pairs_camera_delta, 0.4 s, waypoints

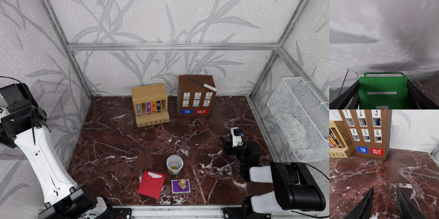R 334 152 918, -24 -51 83, 97 -19 16, 49. L -523 69 573, -84 26 48, 13 -76 64, 80. Camera 889, 0 -64 -77

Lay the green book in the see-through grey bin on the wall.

R: grip=+1 | L: grip=+14
